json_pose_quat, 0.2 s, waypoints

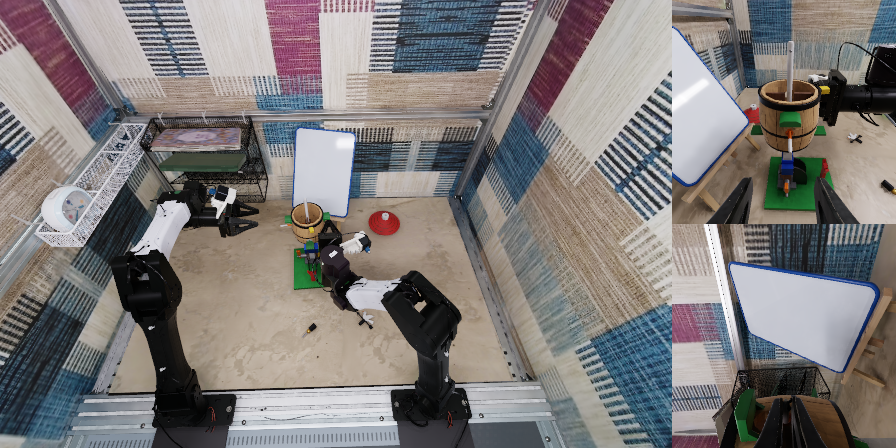R 445 -50 209, 100 4 0, 0 1 -100, 4. L 446 167 250, 8 -99 -15, -100 -8 -2, 45. Camera -107 -65 902, 62 -1 -78, -2 -100 -1
{"right": {"position": [0.445, -0.050, 0.209], "rotation": [0.513, -0.507, 0.491, -0.489], "gripper": 0.004}, "left": {"position": [0.446, 0.167, 0.250], "rotation": [0.439, 0.553, -0.519, 0.482], "gripper": 0.045}}

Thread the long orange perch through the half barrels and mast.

{"right": {"position": [0.445, -0.054, 0.210], "rotation": [0.509, -0.504, 0.494, -0.494], "gripper": 0.000}, "left": {"rotation": [0.439, 0.552, -0.519, 0.483], "gripper": 0.046}}
